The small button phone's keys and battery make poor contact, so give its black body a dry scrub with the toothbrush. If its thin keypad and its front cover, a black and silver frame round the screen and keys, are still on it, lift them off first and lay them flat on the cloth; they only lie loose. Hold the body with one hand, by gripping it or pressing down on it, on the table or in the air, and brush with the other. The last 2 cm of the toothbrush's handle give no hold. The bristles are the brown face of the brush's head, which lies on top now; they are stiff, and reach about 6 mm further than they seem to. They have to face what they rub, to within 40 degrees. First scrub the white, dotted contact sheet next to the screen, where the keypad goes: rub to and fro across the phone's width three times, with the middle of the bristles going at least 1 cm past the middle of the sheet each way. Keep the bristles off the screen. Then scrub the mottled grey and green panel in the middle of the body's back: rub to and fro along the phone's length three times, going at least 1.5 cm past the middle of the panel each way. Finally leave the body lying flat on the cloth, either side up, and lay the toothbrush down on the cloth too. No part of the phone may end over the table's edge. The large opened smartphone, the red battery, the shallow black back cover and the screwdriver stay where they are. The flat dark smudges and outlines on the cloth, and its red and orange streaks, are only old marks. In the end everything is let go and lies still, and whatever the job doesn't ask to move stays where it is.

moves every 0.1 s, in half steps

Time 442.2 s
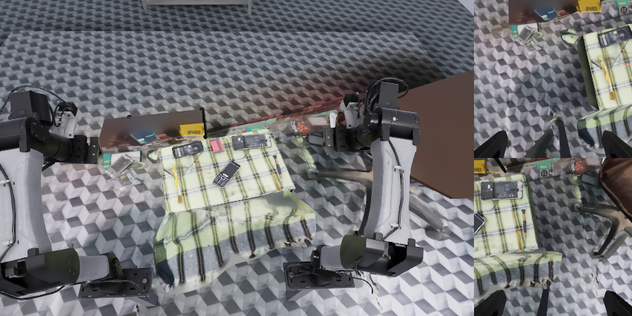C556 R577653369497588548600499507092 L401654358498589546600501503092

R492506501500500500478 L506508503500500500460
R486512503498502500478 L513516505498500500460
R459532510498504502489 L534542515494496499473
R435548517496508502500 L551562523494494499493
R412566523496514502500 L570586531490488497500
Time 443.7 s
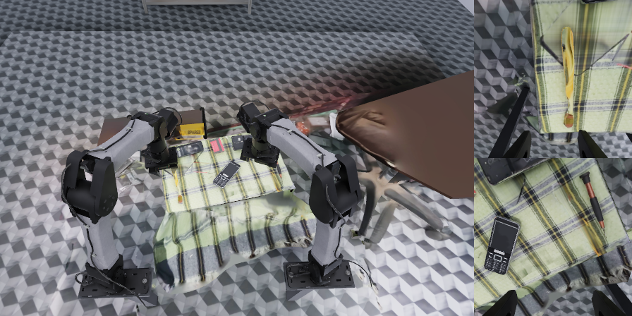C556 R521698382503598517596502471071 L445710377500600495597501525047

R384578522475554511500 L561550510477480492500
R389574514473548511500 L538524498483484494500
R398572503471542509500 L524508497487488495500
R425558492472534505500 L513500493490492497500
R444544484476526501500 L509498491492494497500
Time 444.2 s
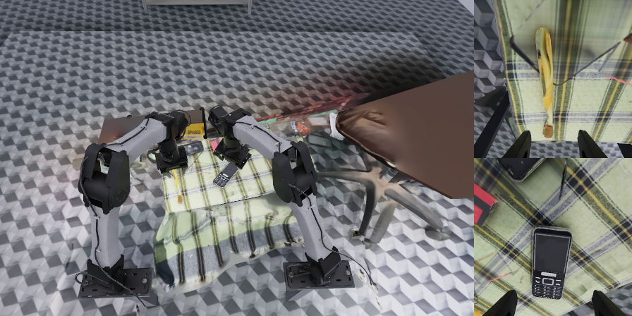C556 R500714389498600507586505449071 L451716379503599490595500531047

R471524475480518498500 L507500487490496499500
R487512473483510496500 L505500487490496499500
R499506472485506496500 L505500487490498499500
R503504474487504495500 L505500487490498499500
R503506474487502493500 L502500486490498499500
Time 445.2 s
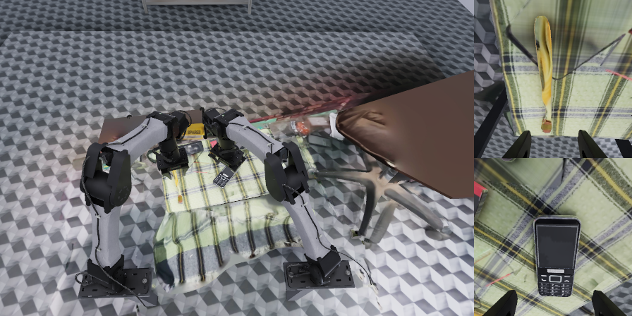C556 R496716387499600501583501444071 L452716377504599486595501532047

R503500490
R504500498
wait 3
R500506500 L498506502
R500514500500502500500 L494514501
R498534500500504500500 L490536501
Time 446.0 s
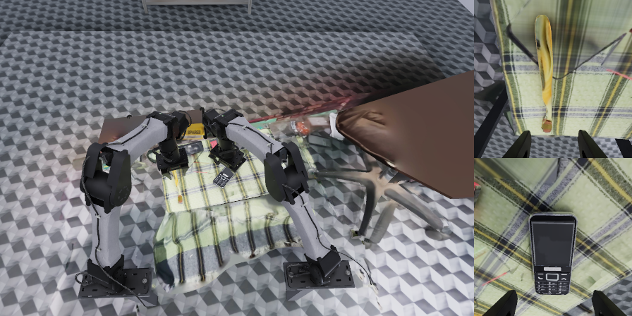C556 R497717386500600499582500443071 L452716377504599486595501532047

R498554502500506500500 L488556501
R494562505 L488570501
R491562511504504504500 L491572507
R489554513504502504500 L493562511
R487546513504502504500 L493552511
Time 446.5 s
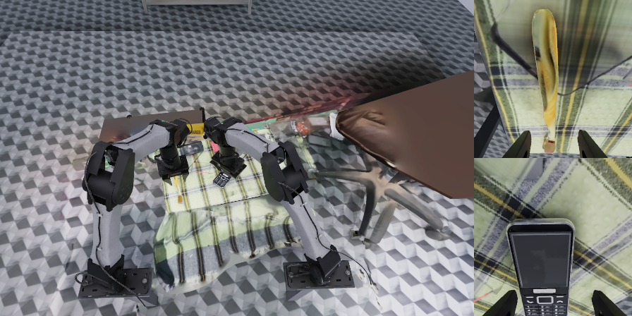C556 R498725385501600498581498441071 L451725376503599484595502532047

R489534513504500504500 L493538511
R491526511 L493530509
R493520507 L493524507
R495518507 L490522503
R496518504 L490522501
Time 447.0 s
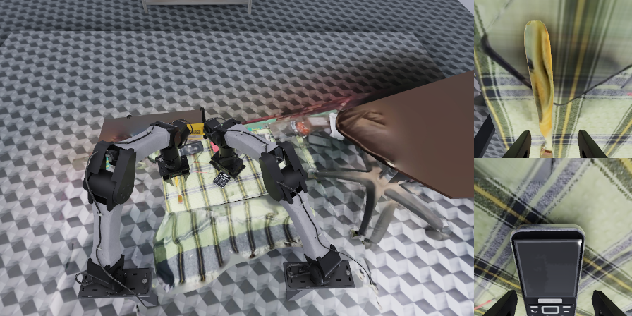C556 R497727386500600499581499441071 L451727377504599486595500532047

R496518504 L490522499
R496514502 L492516501
R496508504 L496510502
L498504504
hold
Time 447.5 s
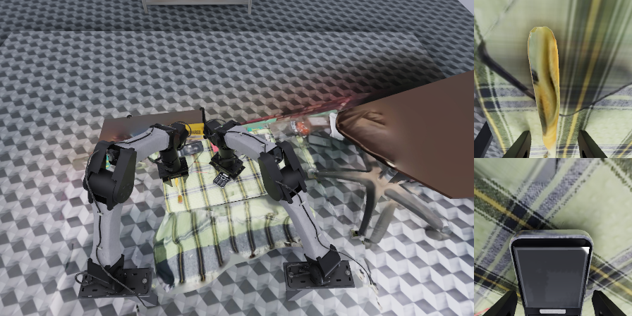C556 R496729386500600499581500441071 L450729377504599486595500532047

hold
hold
hold
R502500498500500500475 L500500498498498500460
R502500498500500500475 L500500498498498500460
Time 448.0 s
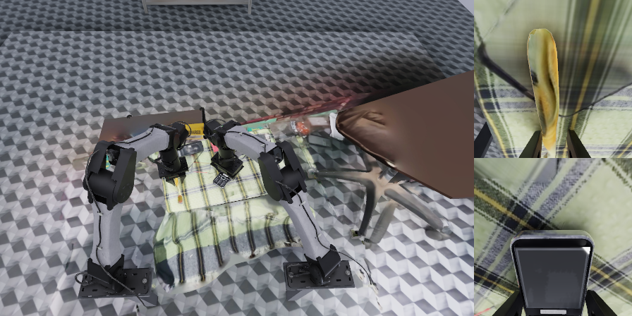C556 R496729386500600499581500441056 L450729377504599486595500532018

R502500498500500500487 L500498498498498500474
R500498500500500500494 L500498498498498500491
R500498500500500500494 L500498498498498500492
R500498500500500500494 L500498498498500502492
R500498500500500500504
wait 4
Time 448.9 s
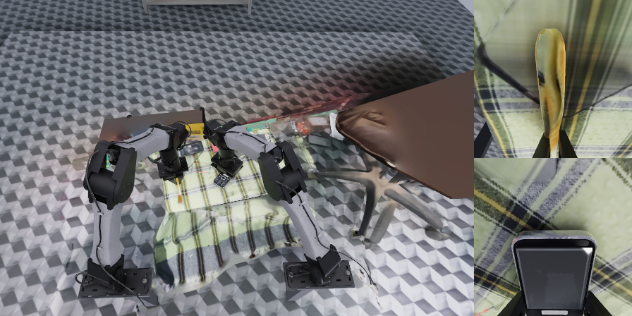C556 R496729386500600499581500441052 L450729377504599486595500532009

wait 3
R500498500500502500500 L502490500502500498492
R500498500500504500500 L502484502506500497492
R500498500500516500500 L505466508510494497492
R500498500500526500500 L505448513515490494492
R500498500500542500500 L512434515517474494492
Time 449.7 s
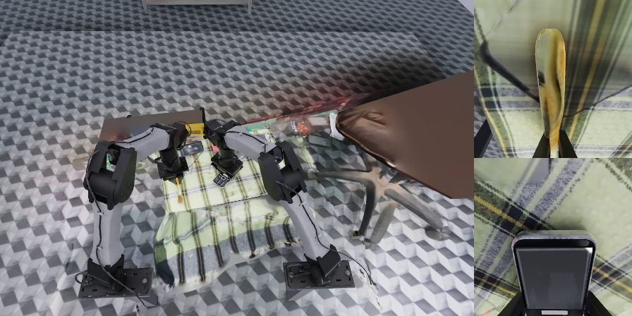C556 R496729386500600499577500436052 L450729377504599486594501534009

R500498500500552500500 L518422516521462492492
R500498500500558500500 L525430507517444492492
R500498500500560500500 L530446499511430493492
R500498500500562500500 L537464486503418494492
R500498500500562500500 L542476477501412492492
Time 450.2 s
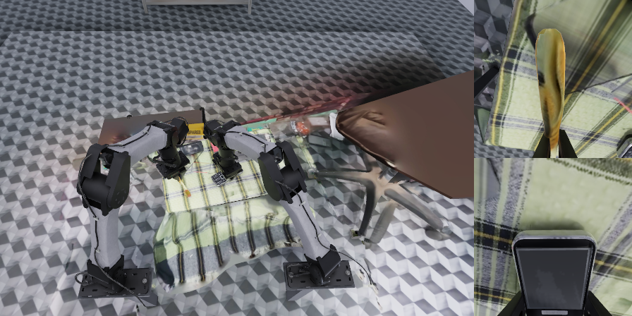C556 R496729386499600500552500415052 L453722376507599491576501565009

R500498500500556502500 L544476477501410492492
R500498500500552500500 L544472483505408489492
R500498500500538500500 L546468495509416489492
R500498500500528500500 L546470497511424487492
R500498500500516500500 L543478503513442487492
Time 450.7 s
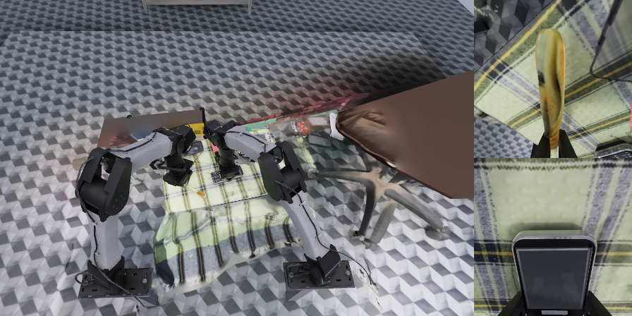C556 R496729386499600500530500405052 L459722370510599491536505593009

R500498500500510500500 L537488506515456486492
R500498500500506500500 L529500511515472488492
L524510514515482488492
L518516514515490488492
L513522511511496491492
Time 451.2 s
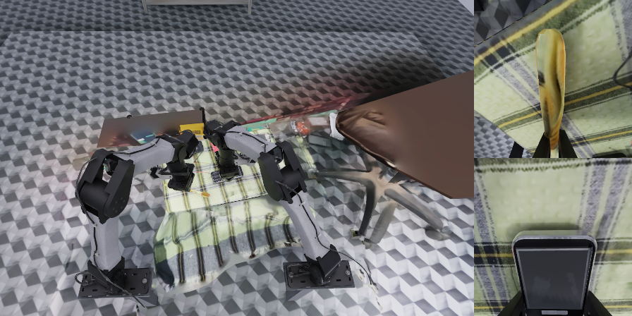C556 R496729386499600500527500404052 L461727369511599493521505598009

L513518509509498491492
L513512509509500493492
L513510509507500493492
L511508507507500493492
L511506507507500493492
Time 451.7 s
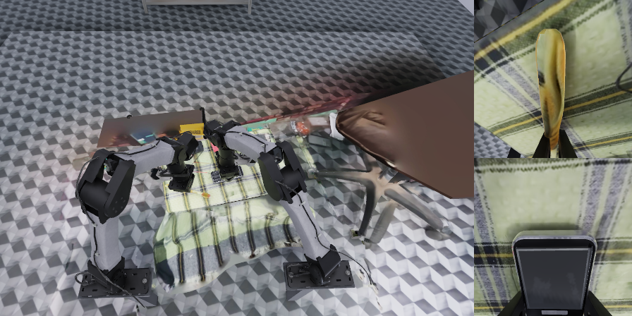C556 R496729386499600500526500404052 L461728369512599494521503598009

L511506505505500493492
L511504505505500493492
L511504505505500493492
L509502505506500495492
L509500505506500495492
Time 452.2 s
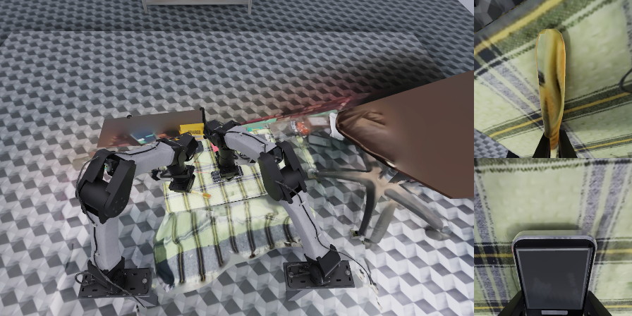C556 R496729386499600500526500404052 L462729369514599495521502598009

L504498504
L504496504
L504498502
L504498504
L502498502
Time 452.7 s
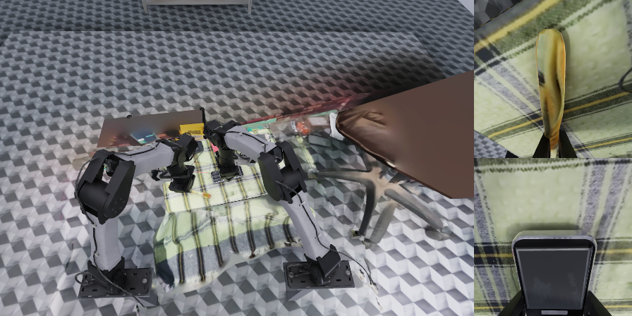C556 R496729386499600500526500404052 L462729369515599496521501598009

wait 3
R500490502502500502500
R498480502504500504500
R495458507509498507500 L500498500500500500530
R493436509513498511500 L500498500500500500530
R491420513515492512500 L502488504502500500521
R492410515518484514500 L498478502504498500500
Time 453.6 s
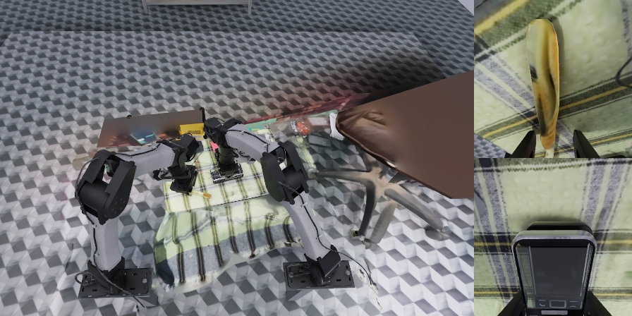C556 R495724387496600503527504404052 L463729370516599498521499598037

R503430512515468510500 L497454508510500497500
R515452508511456505500 L499432514515500494500
R535470506506440501500 L496422519522504496500
R549482505504428498500 L492424519522510502500
R568486511504420496500 L496450519522524516500
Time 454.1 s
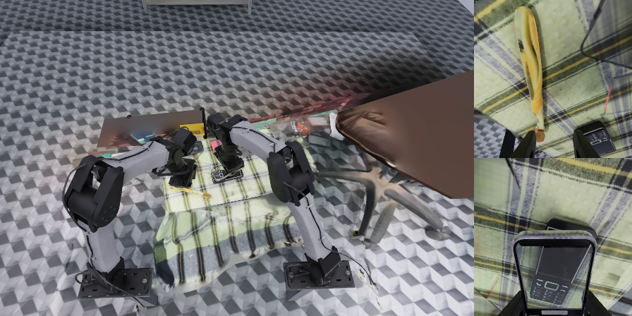C556 R498720387494600504555506417052 L465720372520598508523488597037

R576482516504416496500 L500470518521536528500
R576478516506410495500 L513478527524552540518
R574478514506408497500 L522480538527562547518
R574478510504406496500 L527490543528568553510
R574480510504406496500 L526502539526570560500
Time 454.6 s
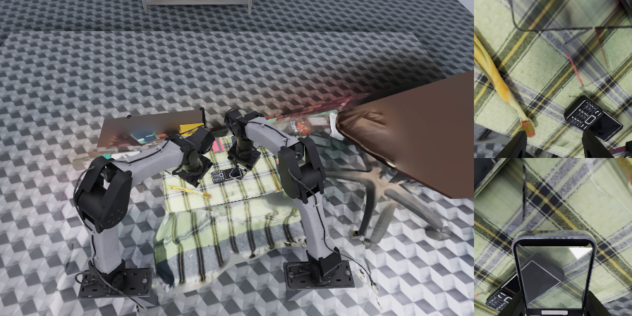C556 R512720390497600500589503454052 L474716377508598520557479580055

R574482510504412496500 L524504540527570562500
R575482508504416496500 L525498544529570563500
R568480513506428497500 L527496543530568559500
R558480518508440497500 L526496539528564557500
R544490519510456499500 L520498534523552548500
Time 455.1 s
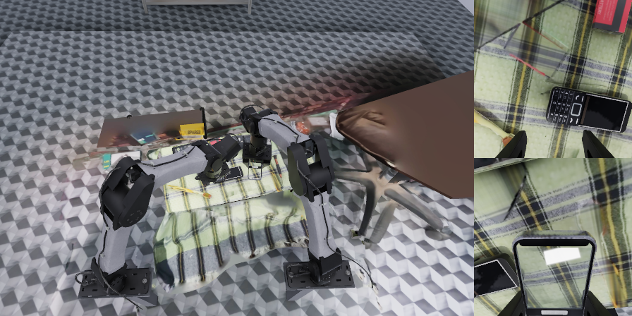C556 R523720391499600497600501496052 L485717380494593536589489544055

R532498519512470499500 L518498534520540540500
R524516518512482499500 L505496532517526528500
R516526522514490501500 L499494530514516521500
R514532523512494501500 L493494529512508515500
R514540521510496501500 L493494529509504513500
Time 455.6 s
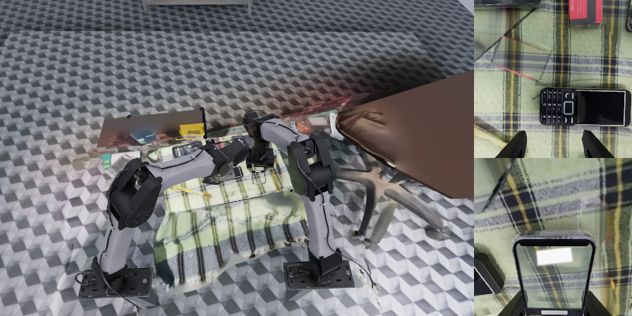C556 R525726390499600496600501506052 L487717380489591541595498530055

R516534520510498499500 L493496527509502511500
R516532516508500499500 L495496525509500509500
R514524519508500499500 L495496525509500509500
R514518519508500499500 L496496521507500507500
R514516519506500497500 L496496515505500506500
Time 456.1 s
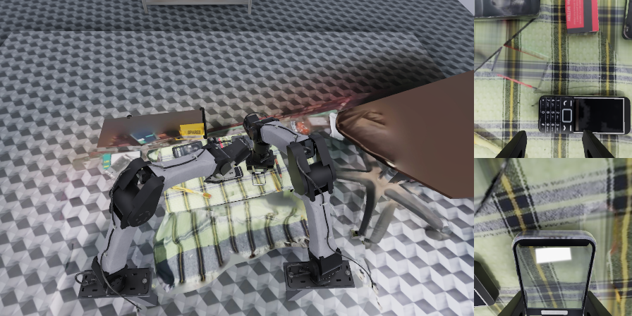C556 R526728390499600497600501507052 L488717383487589544596500529055

R516514516506500497500 L497496506
R516514516506500497500
R516514516506502497500
R515514512
R509512509
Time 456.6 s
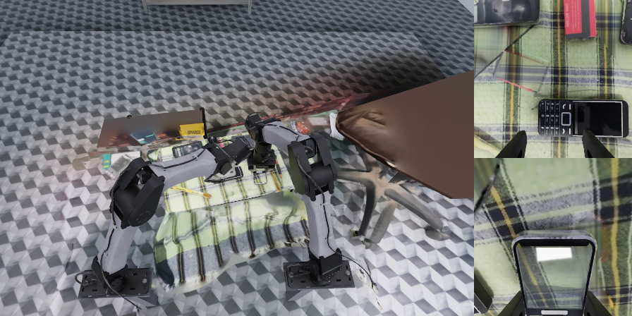C556 R527729392499600499600501506052 L487717384486588545596500529055

R504508504
R500506500
hold
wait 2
L500510502
L501520506500502498500
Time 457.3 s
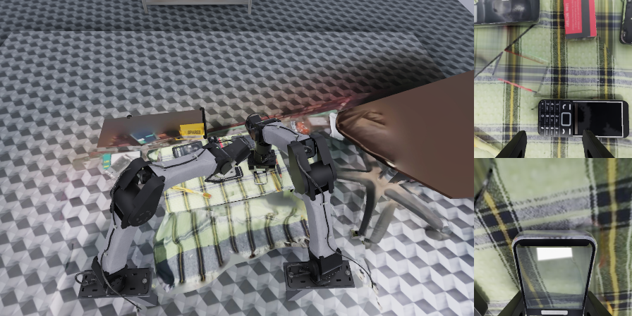C556 R528730392500600500600500506052 L487717384486588545596501529055

L503538506500504498500
L503554506
L498560502
L494562499
L494544499
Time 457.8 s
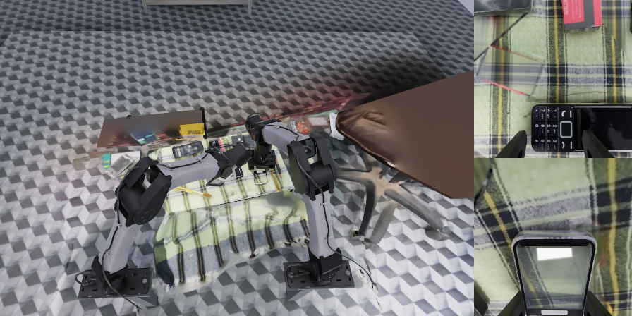C556 R528730392500600500600500506052 L488724384486588545596501527055

L496528500
L496518500
L494518497
L491518495
L491518495
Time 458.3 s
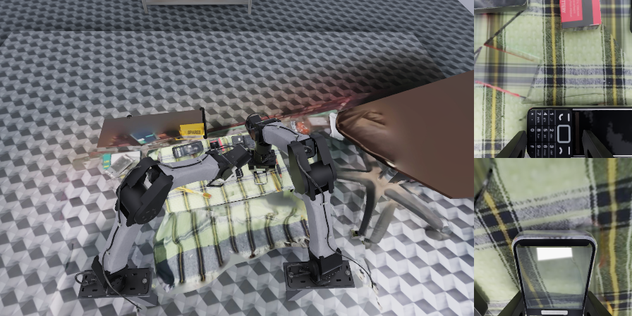C556 R528730392500600500600500506052 L488726385487588546596500527055

L491514495
L496508498
L498506498
L496506496
L495506494
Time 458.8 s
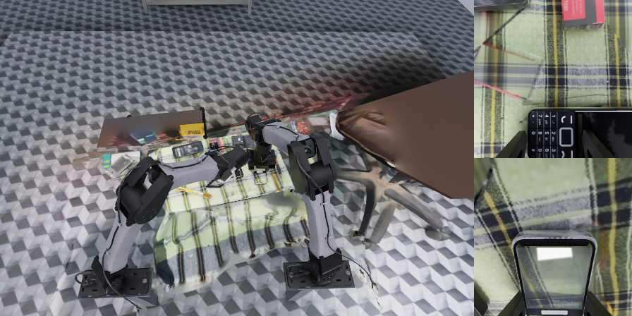C556 R528730392500600500600500506052 L488727385487588547596499527055

L495506494
L495504494
L495506494
L495506494
L495504494
L495504494
L498504496
L500502500
L500502500498502500495
L502502500498502500495
L500502500498502500495
L500502498498500502495
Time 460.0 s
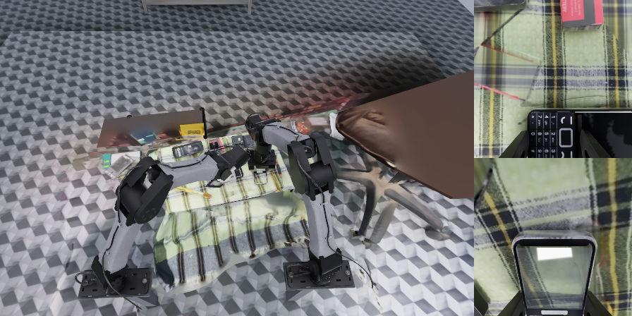C556 R528730392500600500600500506052 L488727385488588547596499527050

L500502498498500502495
L500502498498502502495
L502502498498502502495
L502500498500500500495
L504500500500500500495
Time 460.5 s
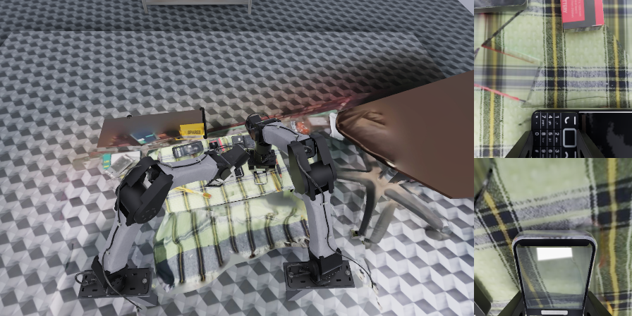C556 R528730392500600500600500506052 L488727385488588547596499527043

L504500498500500500495
L504500498500500500495
L504500498500500500495
L502500498500500500495
L502500498500500500495
